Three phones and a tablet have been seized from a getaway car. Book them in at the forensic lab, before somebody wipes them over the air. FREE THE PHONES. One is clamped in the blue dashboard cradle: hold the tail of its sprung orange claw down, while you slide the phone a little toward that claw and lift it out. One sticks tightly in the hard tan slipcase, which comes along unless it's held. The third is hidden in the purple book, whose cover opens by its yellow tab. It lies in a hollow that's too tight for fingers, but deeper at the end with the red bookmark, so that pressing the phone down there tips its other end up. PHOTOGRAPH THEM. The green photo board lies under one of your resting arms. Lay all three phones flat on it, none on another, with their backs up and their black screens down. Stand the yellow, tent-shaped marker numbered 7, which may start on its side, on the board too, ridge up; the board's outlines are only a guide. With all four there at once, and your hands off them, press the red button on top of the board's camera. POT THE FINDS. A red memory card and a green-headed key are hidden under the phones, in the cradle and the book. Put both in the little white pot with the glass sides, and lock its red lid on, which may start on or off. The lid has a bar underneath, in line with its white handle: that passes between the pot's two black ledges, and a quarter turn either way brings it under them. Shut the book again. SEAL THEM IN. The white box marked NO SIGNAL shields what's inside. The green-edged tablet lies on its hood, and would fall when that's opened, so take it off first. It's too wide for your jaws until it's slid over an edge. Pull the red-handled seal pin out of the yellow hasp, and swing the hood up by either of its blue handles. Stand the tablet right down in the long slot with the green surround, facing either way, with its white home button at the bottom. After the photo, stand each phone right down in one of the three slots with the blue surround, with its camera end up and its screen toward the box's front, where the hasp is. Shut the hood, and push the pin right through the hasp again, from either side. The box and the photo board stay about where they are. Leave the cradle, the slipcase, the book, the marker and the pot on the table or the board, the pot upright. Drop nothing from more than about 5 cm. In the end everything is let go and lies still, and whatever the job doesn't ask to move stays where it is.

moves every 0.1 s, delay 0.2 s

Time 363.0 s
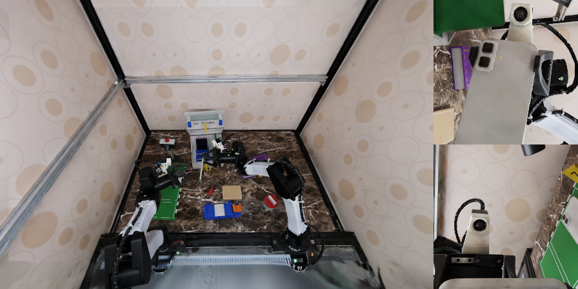C550 R480676370400504501504598521071 L466673351581513557516401500094

R503490504519519488490 L474517531474477497500
R504489505519518487490 L476523531472477496500
R505487506519518487490 L477523531472478496500
R505485507520517487490 L480524531473479496500
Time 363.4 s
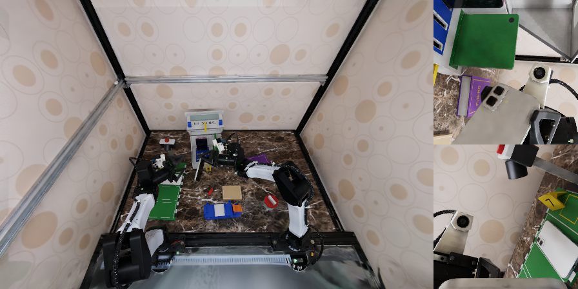C550 R479676371403515521522592534071 L459671361568522570515402517094

R506484507520517487490 L482526530474479496500
R506482507520516487490 L485529527475481496500
R505478508520515488490 L487529525476483496500
R505472509521515488490 L490525518481488497500
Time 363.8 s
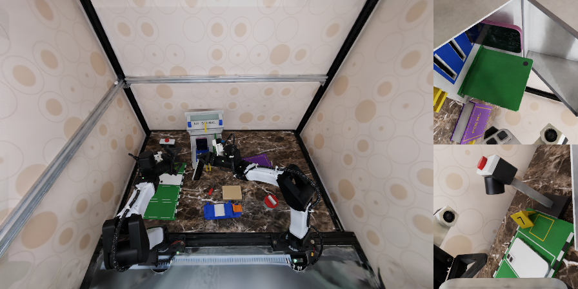C550 R479677373412526539542580542071 L454673373556534576508407536094

R504466511522515489490 L494520511485491497500
R503459512523515490490 L497517502489495498500
R502455513524514490490 L499514498491497498500
R502454514523514490490 L499513496492498498500
